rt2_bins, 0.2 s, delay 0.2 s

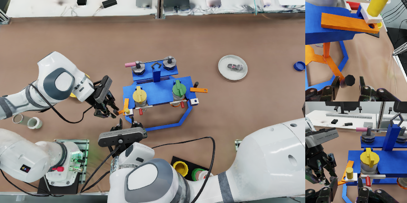R 114 138 347, 81 14 -58, 16 -99 -1, 37. L 186 227 204, -35 -52 -78, -94 18 30, 36. Camera -14 30 934, 33 2 -94, 0 -100 -2

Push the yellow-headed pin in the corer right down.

0 138 130 121 128 128 128 141 128 128 128 128 128 128 147
